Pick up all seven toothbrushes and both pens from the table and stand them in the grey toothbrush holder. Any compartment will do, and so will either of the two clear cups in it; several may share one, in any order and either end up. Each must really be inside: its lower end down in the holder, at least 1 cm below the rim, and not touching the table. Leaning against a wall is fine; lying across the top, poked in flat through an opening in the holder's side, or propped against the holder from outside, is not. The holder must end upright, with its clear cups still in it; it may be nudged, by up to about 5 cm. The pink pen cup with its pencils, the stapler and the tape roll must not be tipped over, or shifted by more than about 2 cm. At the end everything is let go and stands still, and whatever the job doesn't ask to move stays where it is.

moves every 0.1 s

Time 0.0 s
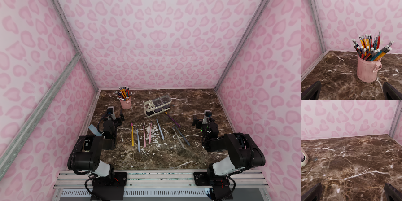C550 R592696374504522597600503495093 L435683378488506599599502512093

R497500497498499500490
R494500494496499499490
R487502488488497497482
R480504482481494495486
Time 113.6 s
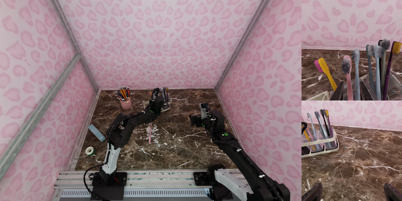C550 R575673363483549586598500520092 L512684410504531595600494498025

L507505496
L507506496
L507506496
L506505490
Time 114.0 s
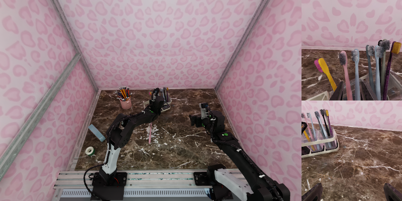C550 R575673363483549586598500520092 L512684410504531595600494498025

L506504485
L504504470496502501500
L503498459494502500500
L499494450486503500500
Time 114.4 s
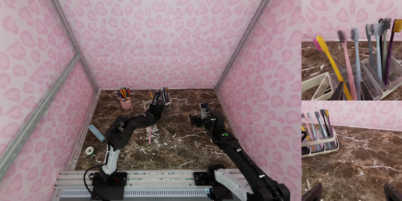C550 R575673363483549586598500520092 L512690402504538592600498496025

L495493447479502499500
L489505445471502500506
L486523442465503502506
L486535440460504504505
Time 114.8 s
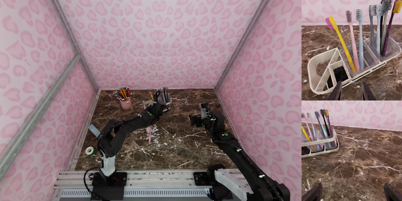C550 R575673363483549586598500520092 L508690388504559581600499496031

L487537438459504504500
L487535438459504503500
L485533438459504502500
L485532443461503502500
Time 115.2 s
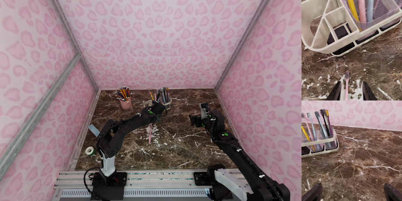C550 R575673363483549586598500520092 L505701373503584554600502492032

L486533447463503502500
L489530459471501502500
L492528466477501502500
L496518476484500501500
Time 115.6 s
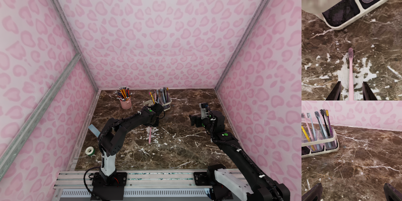C550 R575673363483549586598500520092 L501708363501595532599502489032

L498509484490500500500
L499504489493499500500
L499502491495499499500
L499502492495499500500
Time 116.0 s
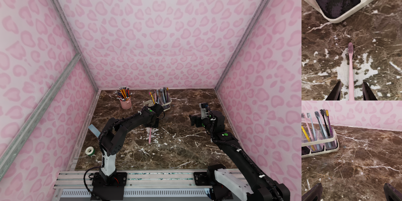C550 R575673363483549586598500520092 L501710362501596528599502489032

L499502493495499500500
L499502493496499500500
L499502493496499500500
L499502493496499500500
L499502493496499500500
L499502493496499500500
L499502493496499500500
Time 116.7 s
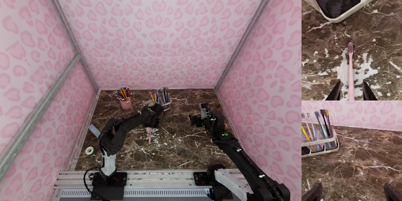C550 R575673363483549586598500520092 L501709361501596528599502489032

L499502493496499500500
L499502494496499500500
L500501496
L500501498
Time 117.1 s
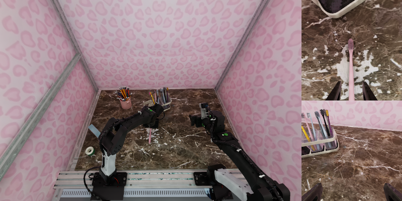C550 R575673363483549586598500520092 L501710360501597525599502490032

hold
hold
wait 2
L500506501
L499510502
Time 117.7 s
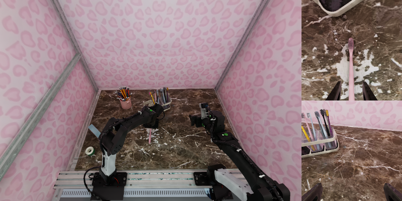C550 R575673363483549586598500520092 L501710360501597524599502490032

L499521503500499499500
L498529504
L498533502
L499532501
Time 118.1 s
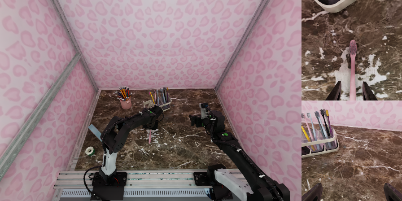C550 R575673363483549586598500520092 L500718361500597523600502491032

L501525502
L502521502
L501516502
L500515500
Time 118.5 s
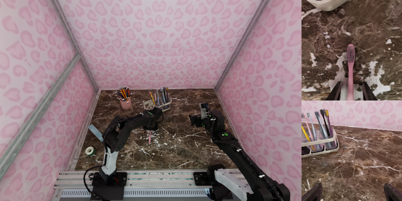C550 R575673363483549586598500520092 L501722362502597525600500491032

L498515498
L497515496
L497515496500500501468
L497515496499500501468
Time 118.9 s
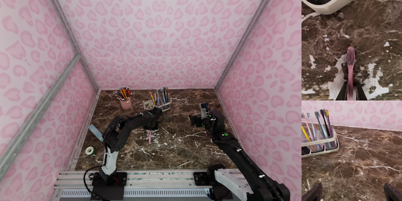C550 R575673363483549586598500520092 L501722363502597526600500492010

L496515495498500501488
L497515494498500501494
L497515494498500501494
L497515494498500501494
L497508493
L498501493
L498483493502500501494
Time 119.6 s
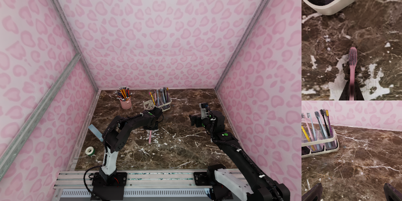C550 R575673363483549586598500520092 L501722363502596526600500492007

L498464493506499502494
L499447496514497502494
L501432501521496501494
L504430506526495501494
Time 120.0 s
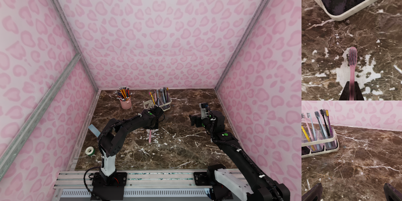C550 R575673363483549586598500520092 L501710361500593536600502494007

L502435508527494502494
L500441511527493503494
L501441513528493503494
L503438517529492502494
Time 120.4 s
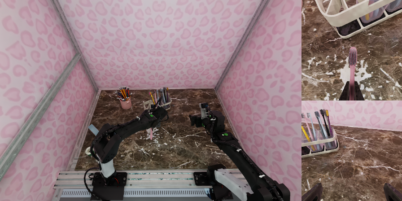C550 R575673363483549586598500520092 L502696363496583555600506499007

L506434519531492501494
L508433522531492500494
L509433523531492500494
L510434525531492500494
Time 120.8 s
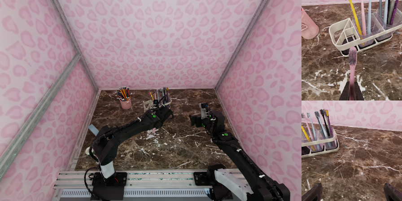C550 R575673363483549586598500520092 L506681368491567573600507506007

L511436526532492500494
L513441527531492501494
L514447528530493503494
L513449528527493503494
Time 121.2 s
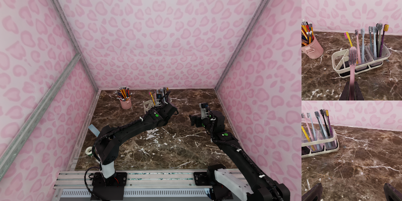C550 R575673363483549586598500520092 L511667377487546588599504513007

L511449526526494503494
L508452519521495502494
L504457514517496501494
L502469508512496500494
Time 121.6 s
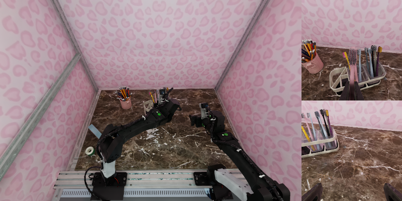C550 R575673363483549586598500520092 L513657383484531594599504516007

L500479504508497500494
L500487501506498500494
L500490500504498501494
L501491500504498500494
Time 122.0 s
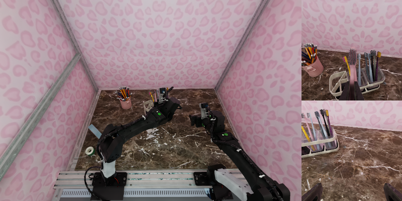C550 R575673363483549586598500520092 L514655383483528594598503517007

L500492500503498500494
L500492500503499500494
L500491499503499500494
L500491499503499500494
L500491499503499500494
L500491499503499500494
L500491499503499500494
L500491499503499500494
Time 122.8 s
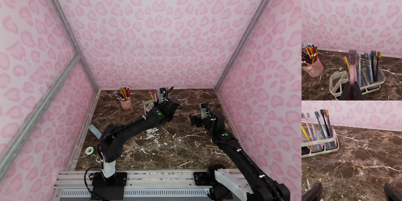C550 R575673363483549586598500520092 L514655384482527594598504518007

L500492499503499500494
L500492499503499499494
L500494499
L501495499
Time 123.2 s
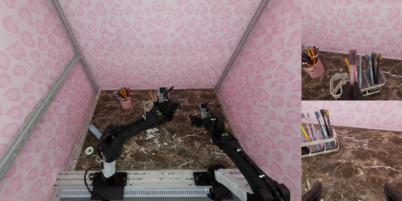C550 R575673363483549586598500520092 L513654384481526595598504519007

L501496499
L501497498
L501497498
L501497498
L501497498
L501497498
L501498498
L501498498
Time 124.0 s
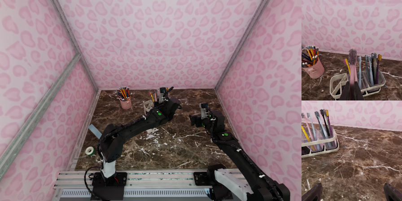C550 R575673363483549586598500520092 L513653384481525595598503519007

L500498499
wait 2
L498498505504500500494
L497498511508500500494
L494498525517500501494
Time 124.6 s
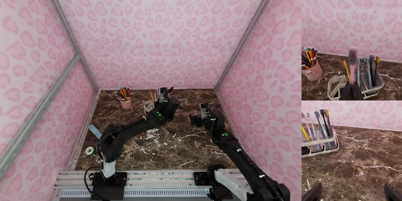C550 R575673363483549586598500520092 L514653385482521596598502518007

L491498537524499501494
L487495549528499500494
L489493554529499499494
L493493549523502499494
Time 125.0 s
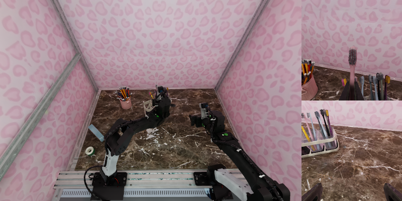C550 R575673363483549586598500520092 L509656400477499597597500523007

L496491543517504499494
L500496532512505498494
L503506523509505498494
L507531512505505499494
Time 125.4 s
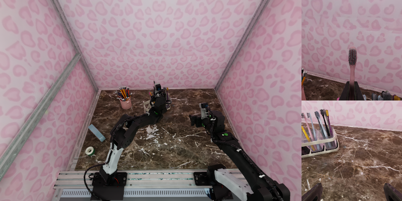C550 R575673363483549586598500520092 L507657409476489596597495523007

L511550505502505501494
L510558499501505501494
L509560494500505501494
L508550493501504501494
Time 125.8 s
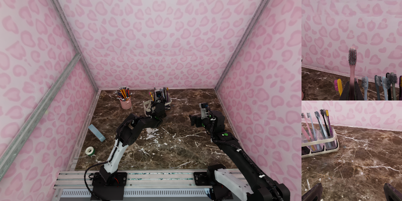C550 R575673363483549586598500520092 L508673409477489597597496523007

L509539492502504500494
L507527493502504500494
L504521495
L502515497
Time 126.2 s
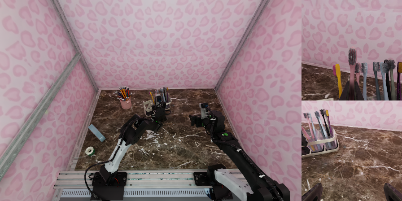C550 R575673363483549586598500520092 L510679407478487597597494521007

L503513498
L503513498498502502519
L503515499498502503519
L504515499498502503515
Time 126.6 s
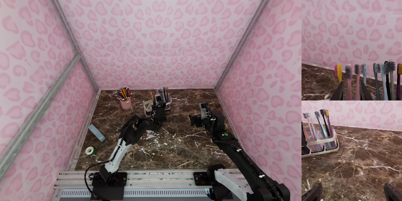C550 R575673363483549586598500520092 L509679407477486596597492522024

L504515499498503503500
L504515499497503503500
L504515500497503503500
L505514494497503504500
L506513489497503504500
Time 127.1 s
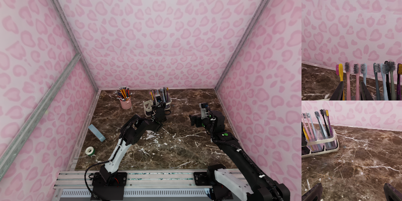C550 R575673363483549586598500520092 L510680407477486596597493522025

L509508474496503503500
L511498462496503502500
L512483452489503500527
L511468448483502498527
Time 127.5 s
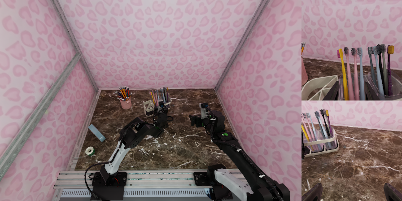C550 R575673363483549586598500520092 L514681394480494598598499520044

L508464449475501497540
L505474450468500498530
L502500461468500502529
L500518467468500506514
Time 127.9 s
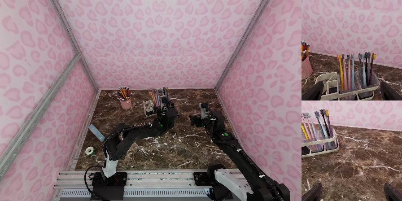C550 R575673363483549586598500520092 L519665383483512598598494518089

L495525473474500508507
L492520479481500506500
L490514486488500504500
L492509493493500501500
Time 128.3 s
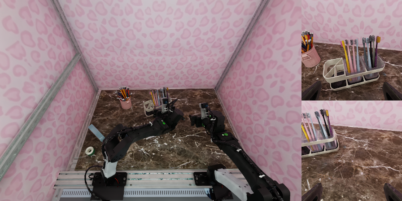C550 R575673363483549586598500520092 L518670378481527594598504519092

L495503496496500500500
L497499497497501498500
L498498498498501498500
L499497498499501497500
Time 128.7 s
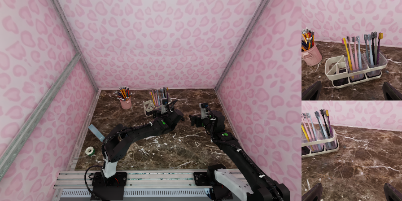C550 R575673363483549586598500520092 L517672377480528594598505519092

L499496499499501497500
L499496499
L499496499
L499496499
L499496499
L499495499
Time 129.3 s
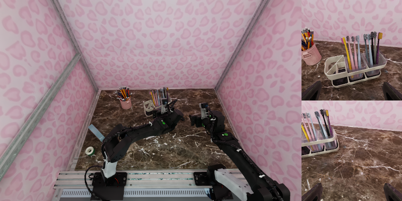C550 R575673363483549586598500520092 L517671377481529594598504519092

L499496499
L499498499
hold
hold
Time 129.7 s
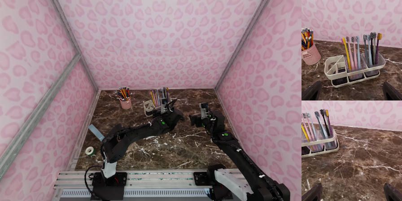C550 R575673363483549586598500520092 L517671377482530594598503518092

hold
hold
hold
hold
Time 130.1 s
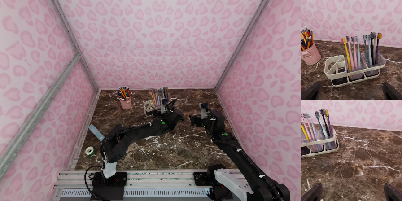C550 R575673363483549586598500520092 L517671376482530594598503518092

hold
hold
hold
hold
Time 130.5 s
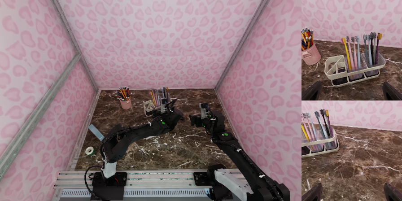C550 R575673363483549586598500520092 L517671376482530594598503518092

hold
hold
hold
hold
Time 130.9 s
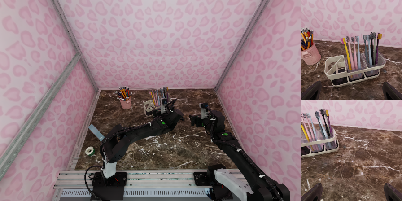C550 R575673363483549586598500520092 L517671376482530594598503518092

done
